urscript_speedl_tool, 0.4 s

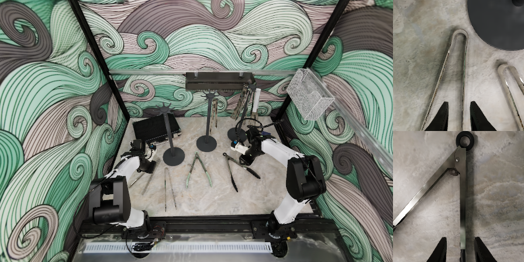R 270 819 465, -19 97 13, 64 2 77, 32. L -259 827 425, 7 95 29, 96 1 -27, 26. Camera 887, 0 76 65, 100 0 0

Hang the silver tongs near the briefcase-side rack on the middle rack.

speedl(in_tool([0.000, 0.000, 0.000, 0.00, 0.00, 0.00]), a=5) # right
rq_move(168) # right
speedl(in_tool([-0.006, -0.001, 0.037, 0.00, 0.00, 0.00]), a=5) # left
rq_move(185) # left
